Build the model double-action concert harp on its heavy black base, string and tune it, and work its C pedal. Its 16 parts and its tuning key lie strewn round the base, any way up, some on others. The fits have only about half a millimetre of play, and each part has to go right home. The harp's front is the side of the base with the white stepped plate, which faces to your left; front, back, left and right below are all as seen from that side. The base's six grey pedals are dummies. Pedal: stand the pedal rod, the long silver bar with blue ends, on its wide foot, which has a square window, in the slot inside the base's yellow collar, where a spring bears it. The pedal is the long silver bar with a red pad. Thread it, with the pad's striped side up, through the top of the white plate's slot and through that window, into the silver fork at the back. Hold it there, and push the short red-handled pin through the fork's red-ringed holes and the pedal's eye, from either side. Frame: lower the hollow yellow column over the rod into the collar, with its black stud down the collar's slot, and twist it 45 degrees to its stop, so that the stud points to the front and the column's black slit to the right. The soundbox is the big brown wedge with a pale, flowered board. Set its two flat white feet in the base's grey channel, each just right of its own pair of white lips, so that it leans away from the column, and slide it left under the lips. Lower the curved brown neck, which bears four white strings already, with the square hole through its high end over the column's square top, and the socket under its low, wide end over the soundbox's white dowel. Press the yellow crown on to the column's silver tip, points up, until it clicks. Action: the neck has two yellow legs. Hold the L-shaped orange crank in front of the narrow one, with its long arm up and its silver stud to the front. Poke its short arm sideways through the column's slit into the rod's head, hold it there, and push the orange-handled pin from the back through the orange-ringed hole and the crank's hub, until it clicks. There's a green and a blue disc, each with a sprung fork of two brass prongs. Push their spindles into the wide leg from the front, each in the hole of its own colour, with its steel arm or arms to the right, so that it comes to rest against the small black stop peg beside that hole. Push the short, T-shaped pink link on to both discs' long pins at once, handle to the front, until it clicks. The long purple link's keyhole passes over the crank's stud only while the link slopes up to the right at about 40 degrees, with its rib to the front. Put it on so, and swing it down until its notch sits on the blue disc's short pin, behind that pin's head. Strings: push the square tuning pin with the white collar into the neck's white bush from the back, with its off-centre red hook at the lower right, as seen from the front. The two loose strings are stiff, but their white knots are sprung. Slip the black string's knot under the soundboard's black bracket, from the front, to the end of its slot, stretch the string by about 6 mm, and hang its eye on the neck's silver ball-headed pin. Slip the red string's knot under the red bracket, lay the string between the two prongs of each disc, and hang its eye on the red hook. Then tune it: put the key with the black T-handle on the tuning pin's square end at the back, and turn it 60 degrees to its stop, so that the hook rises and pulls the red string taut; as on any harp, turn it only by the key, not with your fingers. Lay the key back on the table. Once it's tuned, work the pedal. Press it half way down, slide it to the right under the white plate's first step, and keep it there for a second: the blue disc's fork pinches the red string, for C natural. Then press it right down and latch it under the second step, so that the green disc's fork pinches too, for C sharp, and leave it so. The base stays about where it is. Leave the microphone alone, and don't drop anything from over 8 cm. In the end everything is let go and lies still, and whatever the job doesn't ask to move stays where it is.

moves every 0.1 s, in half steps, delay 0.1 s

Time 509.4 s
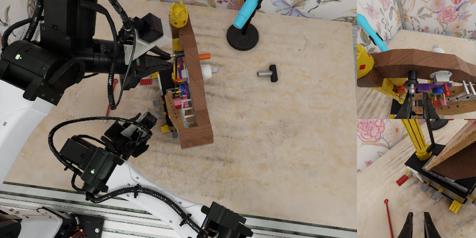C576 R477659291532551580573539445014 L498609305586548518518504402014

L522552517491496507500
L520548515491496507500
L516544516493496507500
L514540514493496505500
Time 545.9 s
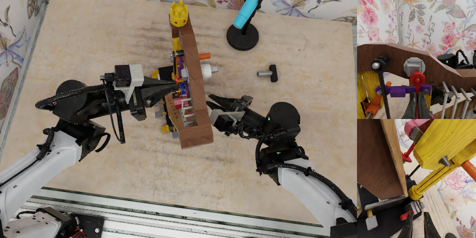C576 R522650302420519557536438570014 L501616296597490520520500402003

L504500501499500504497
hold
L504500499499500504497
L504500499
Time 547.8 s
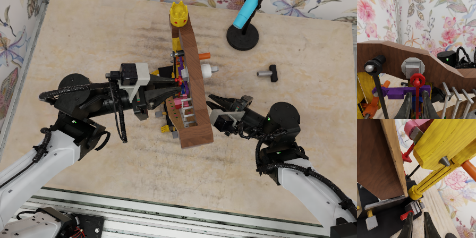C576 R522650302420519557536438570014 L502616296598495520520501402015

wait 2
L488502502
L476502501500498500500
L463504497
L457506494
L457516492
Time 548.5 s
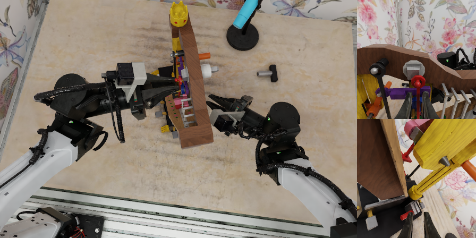C576 R522650302420519557536438570014 L500615296598494521521502402014

L467518492
L474518489
L475516491
L475514491
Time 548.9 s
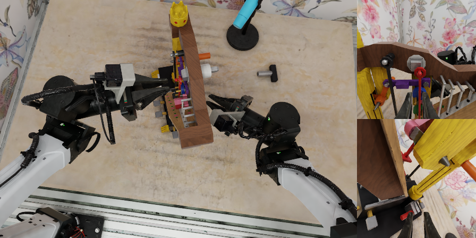C576 R522650302420519557536438570014 L496615296598494521521501402014

L473514492
L473514492
L479514493
L485512494
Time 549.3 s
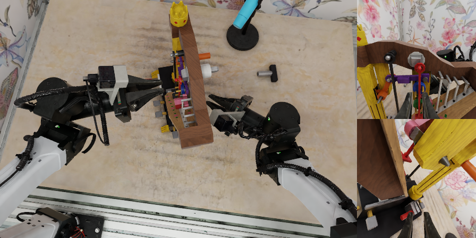C576 R522650302420519557536438570014 L493616295598494521521501402014

L491512493
L491512495
L491512495
L491514495
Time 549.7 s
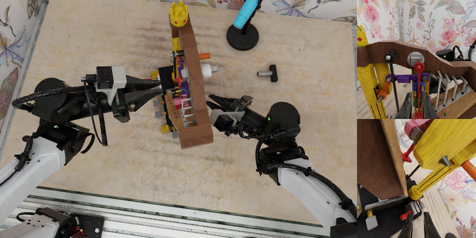C576 R522650302420519557536438570014 L492616295598494521521501402014

L492510497
L494504499
hold
hold
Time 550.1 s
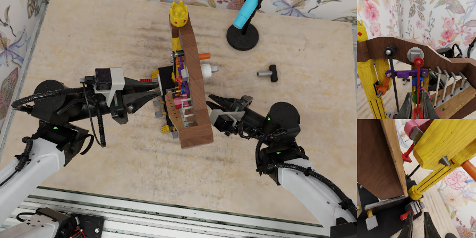C576 R522650302420519557536438570014 L491617294598495521521500402014

hold
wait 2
R507504509492504501500
R514510516484508500500
R526520529472514502500
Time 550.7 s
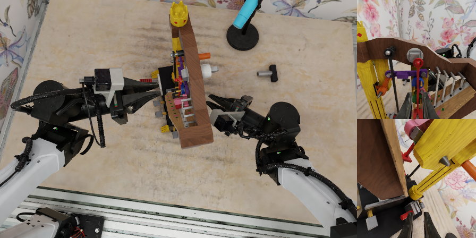C576 R522650302420519557536439570014 L491617294598494520520500402014

R535528538462522501500
R544538545452528502500
R550546546448530501500
R554550543446532501500
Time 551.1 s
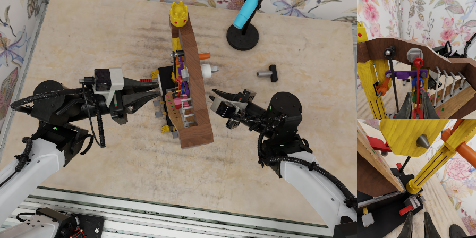C576 R525652307424527559541449576014 L491617294598494520520500402014

R556552539444534501500
R557550533444536501500
R557548531446536501500
R561548530448538501525
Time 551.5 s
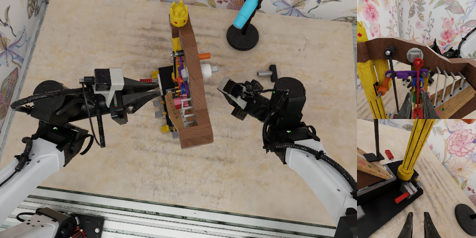C576 R532657313433540562553467578014 L491617294598494520520500402014

R564550528447540499525
R568550525447540499514
R570546523449540497500
R571544519451540494500
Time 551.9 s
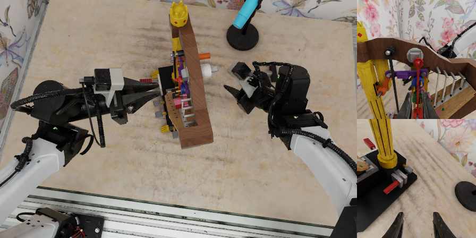C576 R540661319443554562566484574039 L491617294598494520520500402014

R571544515451542494500
R570544509449542493500
R569542505449542493500
R571540501448542491500
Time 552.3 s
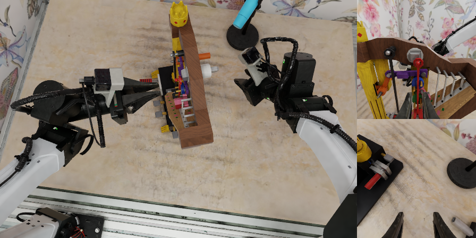C576 R549664324456568559578496563039 L491617294598494520520500402014

R570540495448542491500
R569538491450542490500
R569538487450542490500
R570538483450542490500
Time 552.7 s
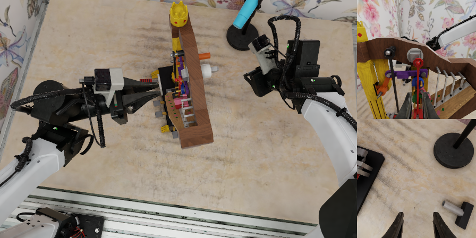C576 R557667327469580551588503548039 L491617294598494520520500402014

R572536482452544490500
R576536480452546488500
R578536478454546486500
R559530474464534489500
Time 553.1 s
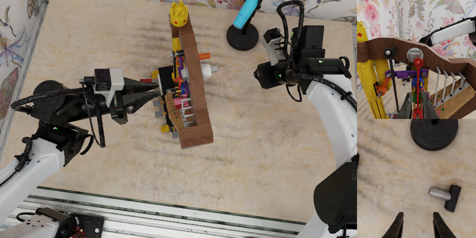C576 R567670329483590539596507526039 L491617294598494520520500402014

R555530473470530490500
R551526473474526489500
R550522485478524489500
R545518488483520490500
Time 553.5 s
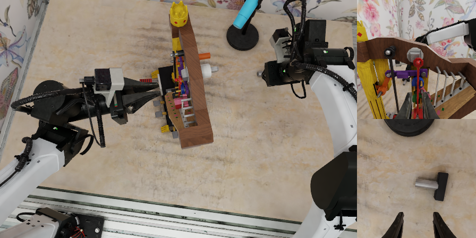C576 R573672327490594532599505516039 L491617294598495520520500402014

R539518487487516492500
R535518487489512493500
R533516492491512495500
R533518494493510495500
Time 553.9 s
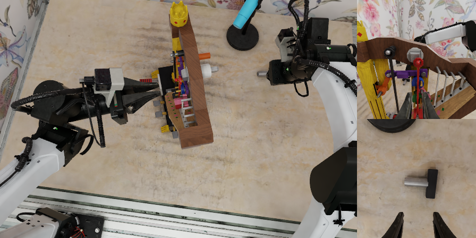C576 R577674327494596529599503510039 L491617294598495520520500402014

R532516496493510495500
R530516496493510495500
R524514497493508495500
R519512493494508497500
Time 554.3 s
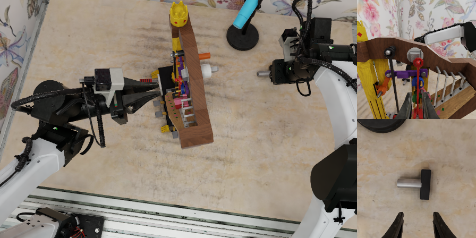C576 R579675328496596528600502507039 L491617294598495520520500402014

R517510490494506497500
R515508490496506497500
R515508490496504497500
R515508490494504497500
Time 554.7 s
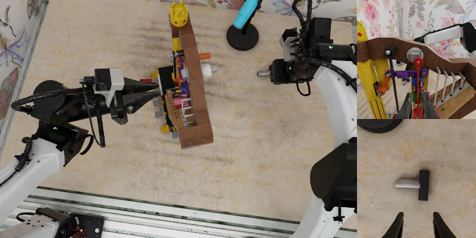C576 R580675328497596528600502506039 L491617294598495520520500402014

R513508490494504499500
R509506491
R503504496
hold
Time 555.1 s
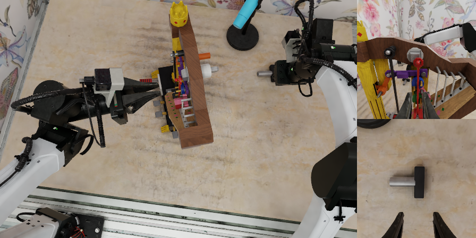C576 R582676327498597526600501504039 L491617294598495520520500402014

hold
hold
R498498502
hold
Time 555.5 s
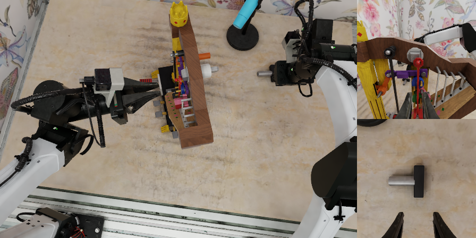C576 R582676327498597525600501504039 L491617294598495520520500402014

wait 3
R497512504
R493526509498498498500
R496536513
R498540514497500496500
R498532514
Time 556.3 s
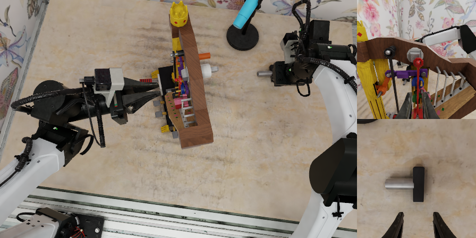C576 R582680327498597523600501504039 L491617294598495520520500402014

R498524516
R496512515
R494510515
R494512513
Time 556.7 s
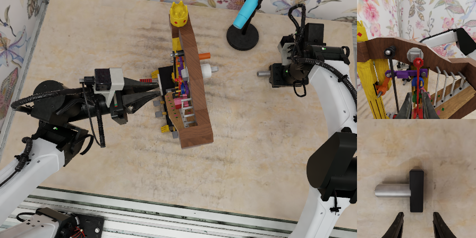C576 R583684328499597523600500503039 L491617294598495520520500402014

R493516511
R493518511
R493520509
R493518509
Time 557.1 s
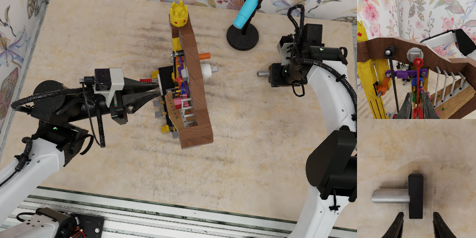C576 R583686329499597523600500503039 L491617294598495520520500402014

R493512507
R493508505
R492504503
R492504503
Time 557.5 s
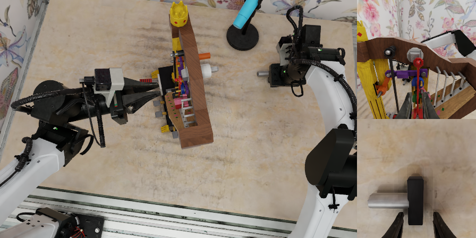C576 R583688330499597523600500503039 L491617294598495520520500402014

R492504503
R492504501
R494504499
R497506496
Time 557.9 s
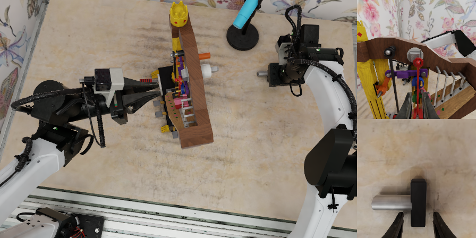C576 R582688331500597524600500504039 L491617294598495520520500402014

R501506496
R501504496
hold
hold
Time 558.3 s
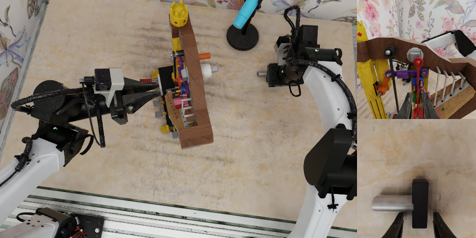C576 R581688330500597524600499504039 L491617294598495520520500402014

R502500498500500502461
R502500498500500500461
R502500500500500500483
R502500498500500500483
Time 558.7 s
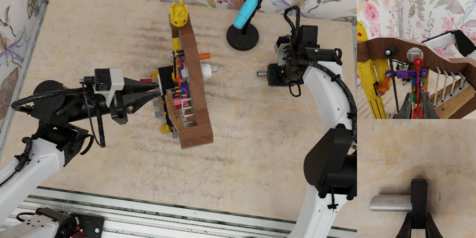C576 R582688330500597524600499504018 L491617294598495520520500402014

R500500498500500502483
hold
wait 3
R502478498
R504458497
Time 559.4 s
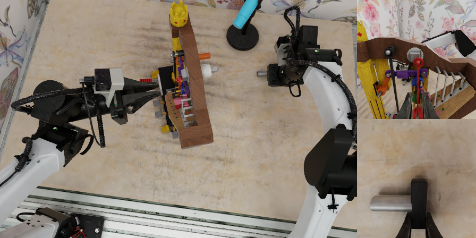C576 R582688330500597524600499504018 L491617294598495520520500402014

R490432501502498500490
R477408511508494499490
R461388523528492498490
R445376525542490496490
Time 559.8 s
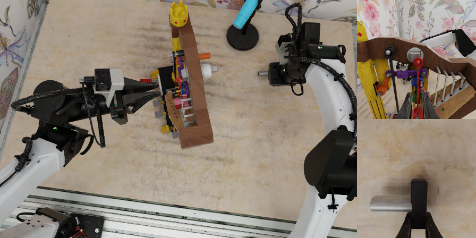C576 R581685330500597523600499504018 L491617294598495520520500402014

R437370525556490497490
R440362536568492497490
R451368543574496498490
R462374545576498498490
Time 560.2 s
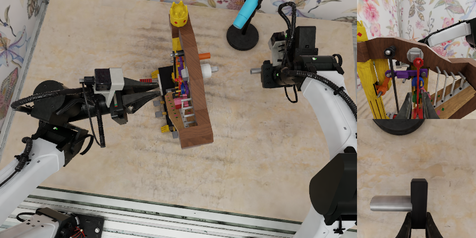C576 R571674327498592539599498510017 L491617294598495520520500402014

R466376545578500498490
R465372541578500498490
R465364537581498499490
R464356533583498501490
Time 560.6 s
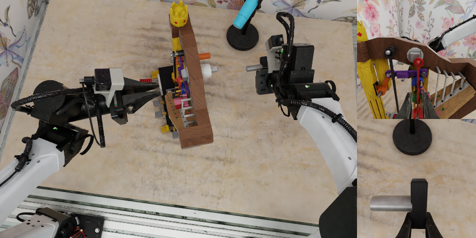C576 R566667326498579561599494511018 L491617294598495520520500402014

R465350525583498505490
R462346519584498507490
R461344513584496511490
R461340507585496515490
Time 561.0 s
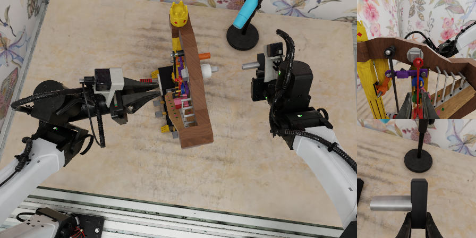C576 R560658324495559580599491513018 L491617294598495520520500402014

R462340499583494517490
R473358506566496513490
R470354500567494515490
R468352490571492519490
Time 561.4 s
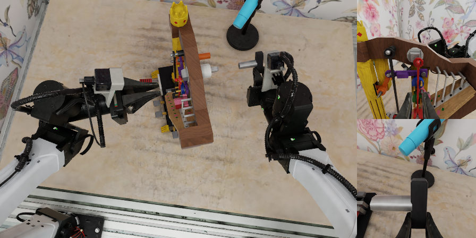C576 R556649322490537592599493514018 L491617294598495520520500402014

R464352472573490521490
R462344461578490522490
R471354476565492520490
R471350467567492521490
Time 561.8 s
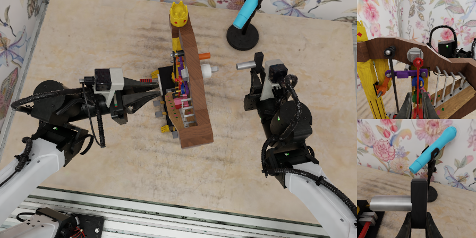C576 R551639317484512598599496516018 L491617294598495520520500402014

R472352459565494522490
R468354442565494522490
R468356444561496518490
R475356449557500517490
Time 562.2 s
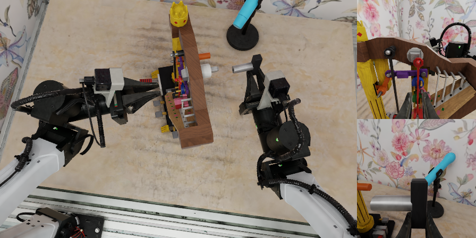C576 R546631312480494598598498520017 L491617294598495520520500402014

R491380465544504514490
R501406478534506512490
R498428484523506509490
R490442485519504506490
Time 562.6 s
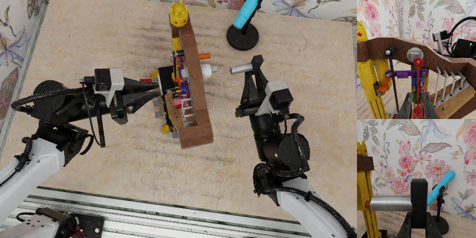C576 R543621309480480596598500521018 L491617294598495520520500402014

R482446486517502506490
R486446488517504506490
R489446489517504506490
R489446489517504504490
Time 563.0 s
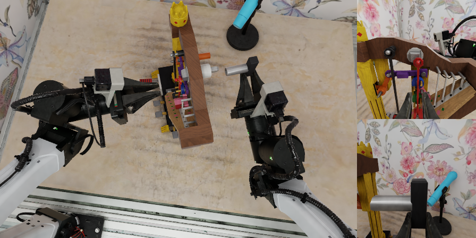C576 R540621308479479596598500521018 L491617294598495520520500402014

R489446489517504504490
R491446491517504504490
R495446493517504506490
R499446496517504506490
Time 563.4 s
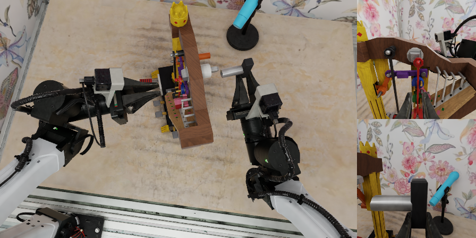C576 R537621307479480596598500521018 L491617294598495520520500402014

R501444496517504506490
R501446496517504506490
R501446496517504506490
R499446496517502504490
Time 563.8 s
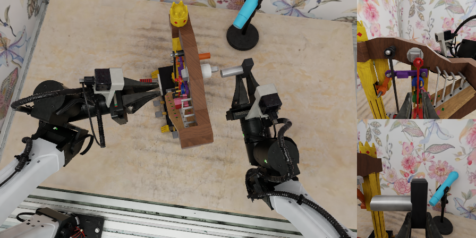C576 R538621307480479596598500520018 L491617294598495520520500402014

R499448496517502504490
R502458498513502504490
R501474496508502503490
R502488498
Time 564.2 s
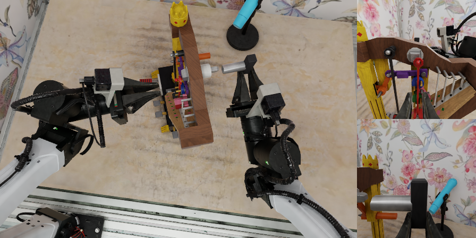C576 R537615307482473594598500519018 L491617294598495520520500402014

R502496498
hold
hold
hold
